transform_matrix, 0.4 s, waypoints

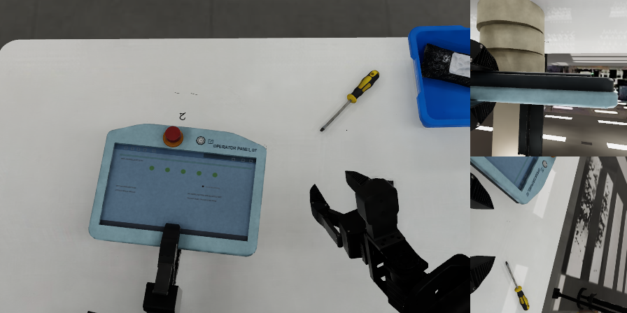R 418 -104 219, 76 31 -58, 38 -92 0, 55. L 360 168 126, 99 -11 0, 0 0 100, 31. Camera 138 58 1154, 33 0 -94, 0 -100 0
right matrix: 0.530 0.384 0.756 0.418 0.223 -0.923 0.313 -0.104 0.818 0.002 -0.575 0.219; gripper: 0.055
left matrix: 0.114 -0.002 0.993 0.360 0.993 0.003 -0.114 0.168 -0.003 1.000 0.002 0.126; gripper: 0.031

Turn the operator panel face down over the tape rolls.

right gripper: 0.054
left matrix: 0.117 -0.008 0.993 0.357 0.993 0.002 -0.116 0.167 -0.001 1.000 0.008 0.127; gripper: 0.000
